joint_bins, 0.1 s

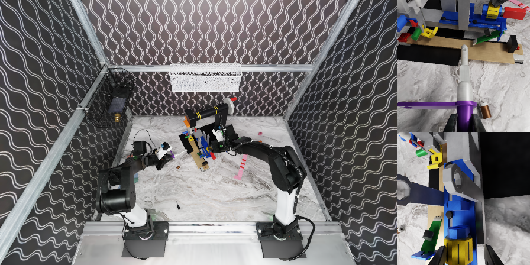R joints 30 114 77 -14 -16 18, 418 -14 86, 39 54 -75, 37 -83 -40, 39. L joints 9 91 42 -9 49 50, 346 227 91, 46 -69 -56, -83 -55 0, 16. Camera -125 62 900, 63 0 -78, 0 -100 0

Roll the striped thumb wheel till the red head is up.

129 128 128 130 129 129 103 126 130 132 127 129 129 0
